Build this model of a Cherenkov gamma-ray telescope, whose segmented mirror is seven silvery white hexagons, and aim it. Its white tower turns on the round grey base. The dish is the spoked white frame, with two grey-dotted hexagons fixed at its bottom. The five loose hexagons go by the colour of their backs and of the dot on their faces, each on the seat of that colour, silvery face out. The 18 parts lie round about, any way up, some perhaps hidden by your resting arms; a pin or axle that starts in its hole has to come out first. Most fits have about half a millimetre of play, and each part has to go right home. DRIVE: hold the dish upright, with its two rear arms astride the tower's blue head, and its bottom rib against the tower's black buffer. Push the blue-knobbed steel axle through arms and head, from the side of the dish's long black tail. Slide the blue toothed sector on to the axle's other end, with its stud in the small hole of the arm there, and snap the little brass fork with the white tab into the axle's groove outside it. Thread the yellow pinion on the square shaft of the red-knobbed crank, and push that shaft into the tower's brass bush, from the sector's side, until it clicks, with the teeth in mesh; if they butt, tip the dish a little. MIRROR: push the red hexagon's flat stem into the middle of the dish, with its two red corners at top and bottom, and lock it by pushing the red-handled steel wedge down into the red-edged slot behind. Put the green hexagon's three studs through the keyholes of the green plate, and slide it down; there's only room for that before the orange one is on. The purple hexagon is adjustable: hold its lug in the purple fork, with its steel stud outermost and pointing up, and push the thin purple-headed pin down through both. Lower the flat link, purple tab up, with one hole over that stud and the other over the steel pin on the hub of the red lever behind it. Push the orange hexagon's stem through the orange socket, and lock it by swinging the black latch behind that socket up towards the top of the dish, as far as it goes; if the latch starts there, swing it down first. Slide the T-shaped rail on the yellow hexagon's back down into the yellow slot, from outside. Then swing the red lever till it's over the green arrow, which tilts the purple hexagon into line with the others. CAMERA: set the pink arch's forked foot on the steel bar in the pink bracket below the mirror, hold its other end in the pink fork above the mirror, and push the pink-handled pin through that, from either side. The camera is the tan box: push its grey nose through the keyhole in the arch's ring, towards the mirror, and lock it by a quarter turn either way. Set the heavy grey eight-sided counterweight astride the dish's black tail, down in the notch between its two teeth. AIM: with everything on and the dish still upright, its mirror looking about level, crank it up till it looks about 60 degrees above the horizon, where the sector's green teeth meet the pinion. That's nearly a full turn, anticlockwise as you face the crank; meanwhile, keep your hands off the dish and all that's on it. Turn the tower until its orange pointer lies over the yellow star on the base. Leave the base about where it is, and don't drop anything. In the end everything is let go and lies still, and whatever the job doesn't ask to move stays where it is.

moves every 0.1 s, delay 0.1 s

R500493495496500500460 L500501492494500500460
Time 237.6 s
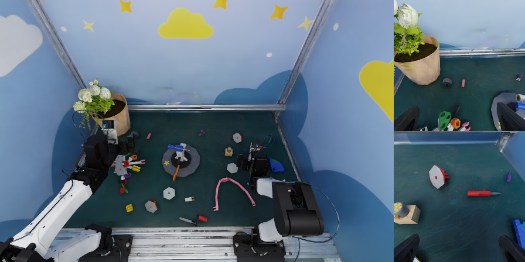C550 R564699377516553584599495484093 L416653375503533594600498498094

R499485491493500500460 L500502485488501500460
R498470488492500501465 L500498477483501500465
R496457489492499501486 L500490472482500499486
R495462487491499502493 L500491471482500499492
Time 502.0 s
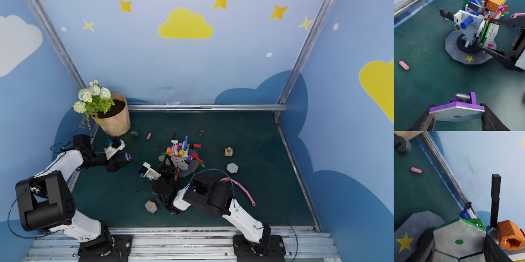C550 R457689368494499600552414503053 L416685365573556539548500412054

R500503500
R500503500
R501503500
R501504500
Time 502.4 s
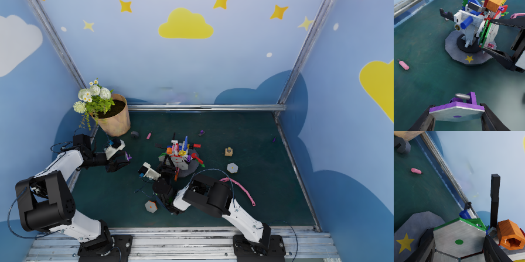C550 R456689368494499600552415502053 L416685365573556539548500412054

R500503500
R501503500
R501503500
R500503500
R500503500
R500503500
R500502500
R500501500500500500490
R500501500500500500514
R500501500500500500509
R500501500500500500508
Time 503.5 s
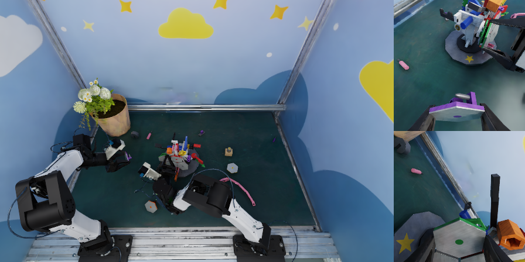C550 R456690368492499600552415503063 L416685365573556539548500412054

R501497499
R501497498
R501497498
R501497498
R501497498
R502497495
R502497492500502501500
R503496484
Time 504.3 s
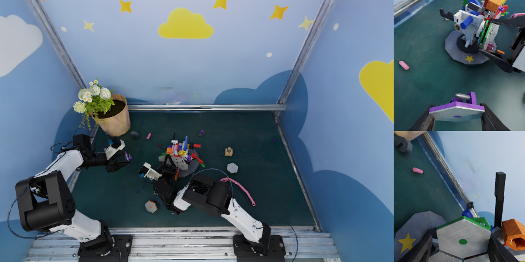C550 R457690368493499600552415503063 L416685365573556539548500412054

R502495477
R506495471500499501500
R510493469500498501500
R524481470498493504500 L502496499503501503490
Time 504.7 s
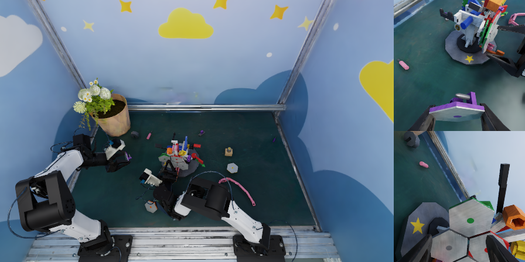C550 R458695361492502600547412505063 L416685365573556539548500412054

R535469471497489509500 L504492497506501507490
R550471476486484509471 L515489495512500516490
R556480483477481507471 L524488494516498524490
R563489494468484508485 L536488495521491528490
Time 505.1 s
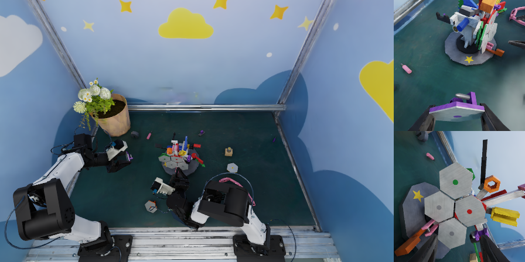C550 R473690351482510598546413518042 L420682363569559542544511411054

R567498502462489508500 L539487500525484530490
R565504507460494512500 L540489504529476525490
R564509507458498514500 L538487510534469521490
R564514510459503516500 L540488513536464512490
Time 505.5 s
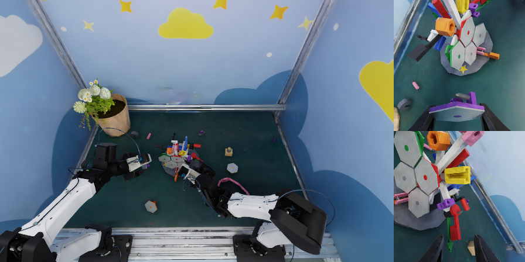C550 R498680356474533591558430542034 L440680354552564557534545418054

R562511513460508519500 L543485514539462505490
R560503518465513522500 L546488515539462498490
R559499521469517524500 L549491514539463494490
R559500523472520524500 L545496516535466492490
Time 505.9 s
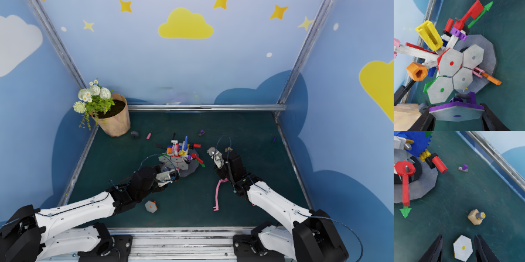C550 R525683365482559579577459548034 L463686350534550580534572440054

R559503526474523523500 L539496517532469491490
R560505528477526522500 L531486523528474490490
R560504530481528521500 L528482525524478489490
R560505531484530519500 L516480522518483490490
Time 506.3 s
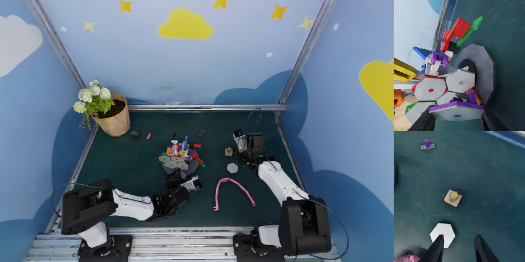C550 R549686376491575565595488527034 L478695352516530594538586466054

R561505533485531517500 L509484519513487493490
R562507534487533513500 L503487519509490494490
R564508535488535510500 L502490521506492495490
R566511534490535506500 L501494516504494496490
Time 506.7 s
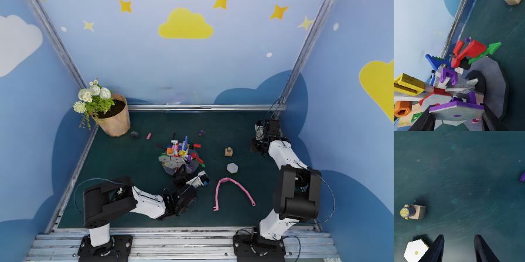C550 R574691389501585552599506488034 L484692357510519598545587478054

R569513533490535502500 L497495512503495497490
R564514531492532499500 L497497508503496498490
R558513529493528497500 L497498506502496498490
R545511523495522496500 L497498506502496498490
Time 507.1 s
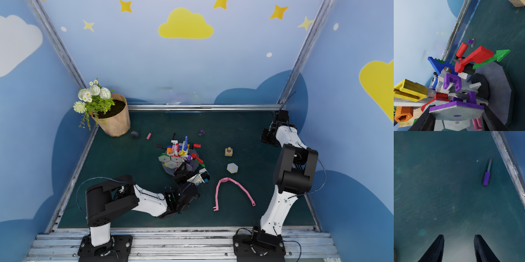C550 R592697400513589543591506459034 L484691358509518598545587480054

R537508520496517496500 L497499506502496498490
R527506513497512497500 L497499506502496498490
R520504510498508497500 L498499505502497498490
R515506506499505498500 L498498502501498499490
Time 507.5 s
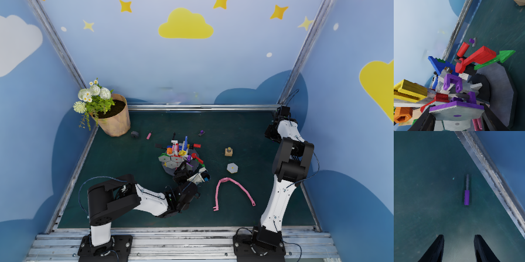C550 R602702407522591536583502445034 L483691359507517598547586481054

R511508506499503498500 L499498501
R509504505
R508498505
R508492505502501498500
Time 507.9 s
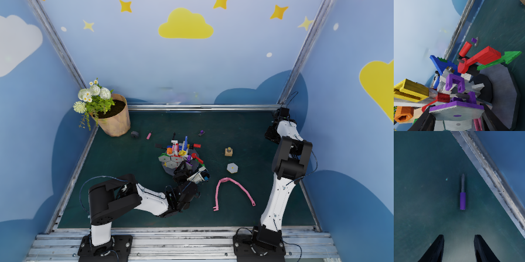C550 R604707407523592533582500443034 L483691360506516598548586483054

R508490506503501497500
R506493504502501498500
R503497502
R501498502
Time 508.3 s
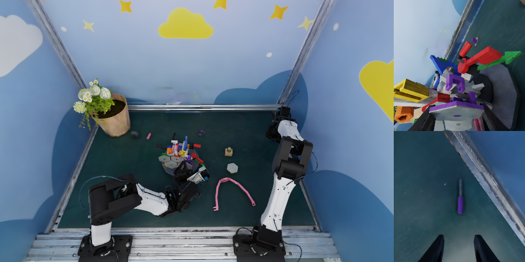C550 R605705408525591534581500442034 L483691360506516598548586483054

R501498501
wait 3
R503511504500499500500
R506519507
R507520509501499499500
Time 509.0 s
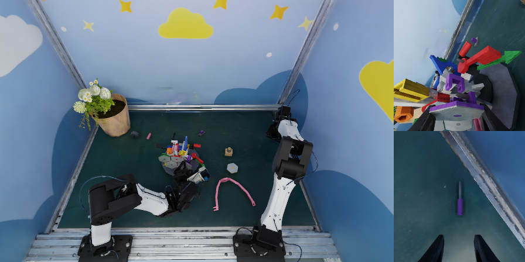C550 R606706409525590535581500442034 L483691360506516598547586483054

R506520509
R505514509
R504510509
R503509507
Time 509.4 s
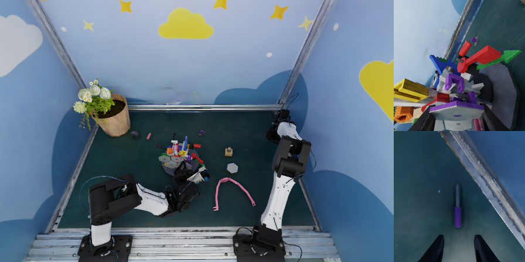C550 R608712410525590534581499441034 L483691360506517598547586483054

R503508507
R502507507
R502506506
R502507505
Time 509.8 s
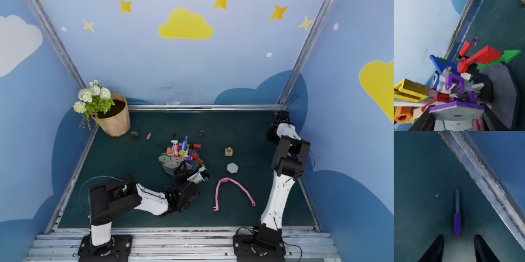C550 R609715412526590535581499441034 L483691360506517598547586483054

R502507505
R502507505500498500500
R501505504
R500502503
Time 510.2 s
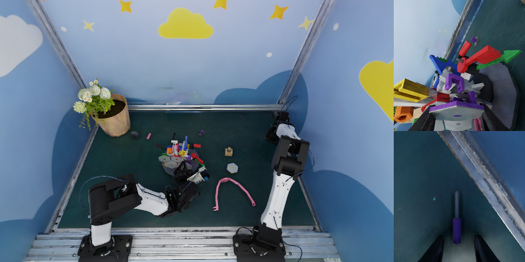C550 R610717413526590535581499441034 L483691360506517598547586483054

hold
hold
hold
hold
hold
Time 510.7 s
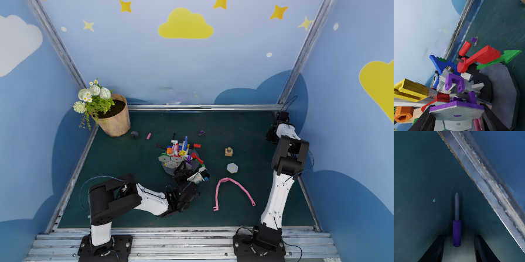C550 R610717413526590535582499442034 L483691360506517598547586483054

hold
R499500501500500501466
R499501500500500501466
R500501500500500501487
